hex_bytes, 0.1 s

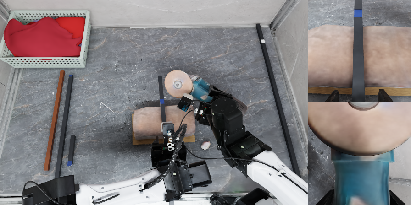R 176 631 276, -7 50 86, 31 -81 50, 64. L 39 687 145, -6 62 79, 100 0 8, 50. Camera 781, 0 93 37, 100 0 0

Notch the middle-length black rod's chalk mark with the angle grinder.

7867AF80685775F907C0685C7F97E88077D880978F
